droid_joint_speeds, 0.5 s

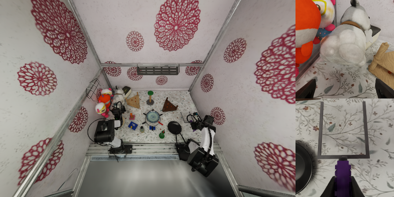R joints -38 51 35 -50 -20 -35, 192 -384 105, 51 1 -86, 4 -100 1, 21. L joints 7 90 24 48 -12 -6, 396 384 117, 91 31 -29, 33 -94 4, 93. Camera -129 58 897, 64 0 -77, -1 -100 -1

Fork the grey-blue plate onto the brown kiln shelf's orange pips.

[-0.61, 0.55, 0.71, -0.91, -0.31, -1.44, 0.91, 0.00, 0.00, 0.00, 0.00, 0.00, 0.00, 0.00]
